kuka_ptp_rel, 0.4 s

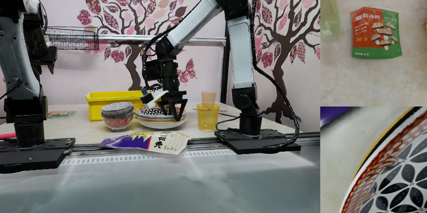R joints 51 99 60 -60 -5 -59, 147 -100 49, -16 -7 -98, 93 33 -18, 58. L joints 13 56 50 -39 5 5, 286 360 210, 70 9 -71, 12 -99 0, 34. Camera -530 57 216, 97 -16 -18, -16 -99 0

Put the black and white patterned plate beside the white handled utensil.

R: PTP_REL {A1 0.33, A2 0.27, A3 0.36, A4 -0.25, A5 0.28, A6 0.36}
R: GRIP(0.0)
